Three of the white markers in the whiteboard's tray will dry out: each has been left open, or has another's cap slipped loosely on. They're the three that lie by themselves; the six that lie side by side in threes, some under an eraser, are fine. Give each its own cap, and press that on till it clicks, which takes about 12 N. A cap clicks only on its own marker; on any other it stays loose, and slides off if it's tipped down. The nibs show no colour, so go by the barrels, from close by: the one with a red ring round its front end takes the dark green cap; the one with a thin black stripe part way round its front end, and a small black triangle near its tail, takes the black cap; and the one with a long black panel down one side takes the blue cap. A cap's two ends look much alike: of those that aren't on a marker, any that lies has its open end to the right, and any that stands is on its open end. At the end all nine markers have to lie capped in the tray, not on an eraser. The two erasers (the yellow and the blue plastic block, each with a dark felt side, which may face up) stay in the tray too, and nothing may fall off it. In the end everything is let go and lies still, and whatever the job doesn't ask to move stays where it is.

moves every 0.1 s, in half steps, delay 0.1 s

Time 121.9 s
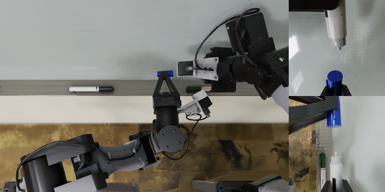C573 R540654311465588532503467594016 L516654311499497600504600503017

hold
hold
hold
hold
hold
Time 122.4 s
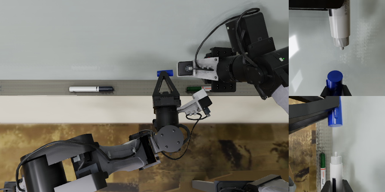C573 R540654311465588532503467594016 L516654311499496600505600504017

R502502501500498507490 L494502506500498504490
R503502502501498514490 L489502510
R500502500500496516490 L488502512499498506490
R492496502503492523490 L496502502500502504490
R489492507504490528490 L507500492
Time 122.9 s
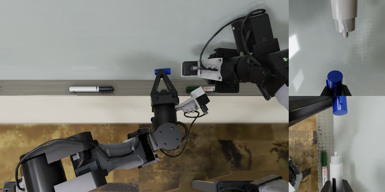C573 R542655310463588530504469595016 L515654313498496600503600504017

R490492508506492525490 L511500490
R484492507505492519490 L510498492
R500500500500500500490 L500500500500500500490
R500500500
hold
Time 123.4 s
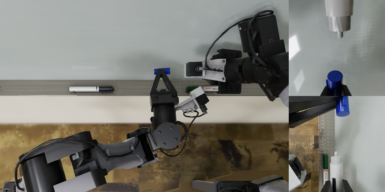C573 R542655310458586529504469595016 L514654313498496600502600504017

L503500495
L503500495
L507504495500502496490
L512508495501504491490
L515510495500506488490
L520516493499508486490
L524520491498508483490
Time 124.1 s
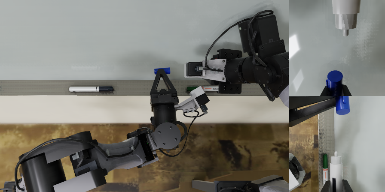C573 R542655310459586530504469595016 L515654313498496600504600504017

L524522491498508483490
L524522491498506487490
L520522493498506492490
L519522495498504496490
L518522497
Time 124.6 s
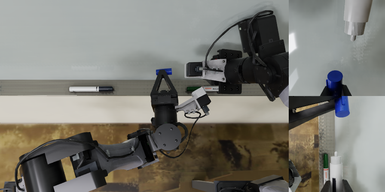C573 R542655309459586529504470595016 L516654312500496600512599504017

L518522497
L518522497
L516520496
L511516497
L505510499
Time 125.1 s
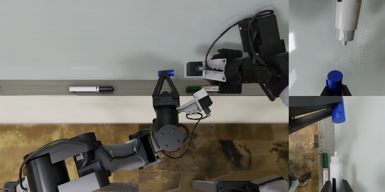C573 R542655310459586530504469595016 L517656312501496600513599503017

L502506501
L502504501
hold
hold
hold
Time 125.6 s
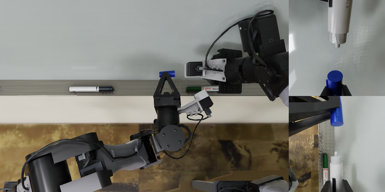C573 R542655310459586530504469595016 L518657312502497600512599503017

hold
hold
L501500498
L502502497
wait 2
L505498499502504501490
L514496499502508501490
L522496499502514501490
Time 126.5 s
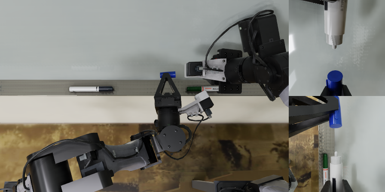C573 R542655310459586530504469595016 L519657311502497600512599503017

L524494498503516499490
L524494498503516499490
L523492497504514500490
L517494498503512499490
L513492498503508499490
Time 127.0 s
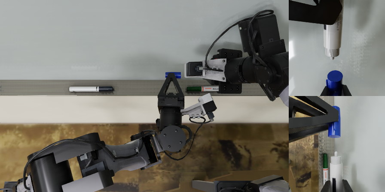C573 R542655310459586530504469595016 L522658311510497599511599502017

L513490498504510498490
L514488499504510498490
R497498501 L517488498504512498490
R496498502 L517488498504512498490
R495496504 L520488498503510499490
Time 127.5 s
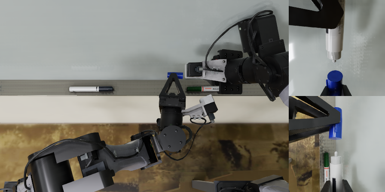C573 R543655309460587529504471595016 L524658311513497599512599502017

R495496504 L520490498503508499490
R495496504 L518490497
R497496505 L518490497
R495496504 L521488496
R494494503 L525488494
